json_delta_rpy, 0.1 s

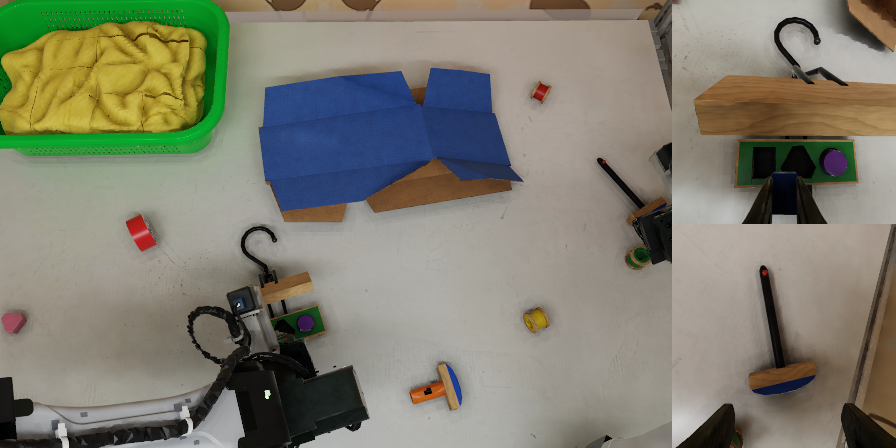R 362 -482 49, 54 1 -84, 33 -92 20, 76. L 188 62 48, 65 10 -75, 29 -95 13, 17. Camera 14 -27 834, 40 1 -92, 0 -100 -1

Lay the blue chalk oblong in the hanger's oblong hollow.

{"left": {"grip": 0.00}}
